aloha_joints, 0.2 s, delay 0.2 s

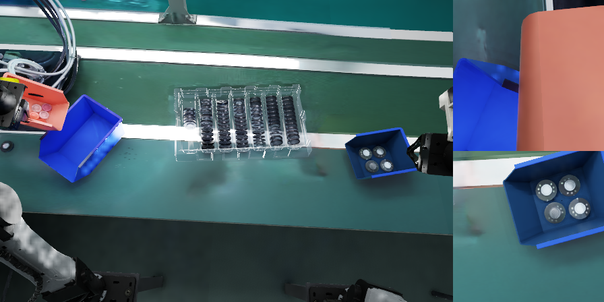R joints -14 78 97 -84 -6 -10, 276 -361 294, 43 0 -90, -4 -100 -1, 47. L joints 24 114 113 -82 -3 -61, 365 481 177, 10 10 -99, 99 -9 9, 3. Camera 55 -9 803, 38 2 -93, 5 -100 0
[0.417, 1.988, 1.975, -1.428, -0.054, -1.066, 0.03, -0.236, 1.366, 1.696, -1.466, -0.096, -0.180, 0.50]

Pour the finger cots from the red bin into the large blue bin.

[0.189, 1.826, 1.677, -1.199, -0.481, -1.251, 0.00, -0.236, 1.366, 1.696, -1.466, -0.096, -0.180, 0.42]
